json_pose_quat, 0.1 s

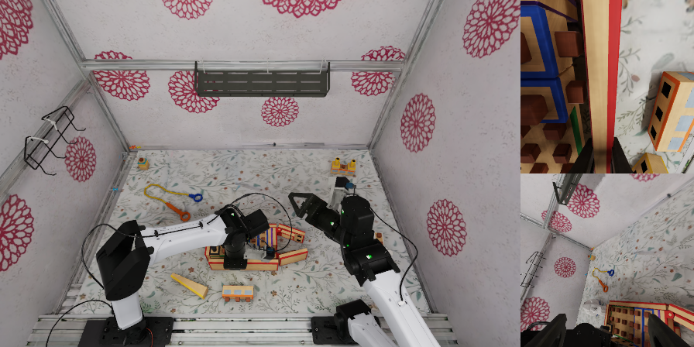R 270 -170 279, 77 57 -29, 14 -59 -79, 77. L 184 17 64, 1 1 -100, -100 2 -1, 16. Camera -130 -65 890, 63 1 -77, 0 -100 -1
{"right": {"position": [0.270, -0.170, 0.279], "rotation": [0.431, -0.792, 0.133, -0.412], "gripper": 0.077}, "left": {"position": [0.184, 0.017, 0.064], "rotation": [0.005, -0.700, 0.714, -0.001], "gripper": 0.016}}

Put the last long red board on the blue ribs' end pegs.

{"right": {"rotation": [0.431, -0.791, 0.133, -0.413]}, "left": {"position": [0.186, 0.017, 0.063], "rotation": [0.017, -0.708, 0.706, 0.004], "gripper": 0.000}}
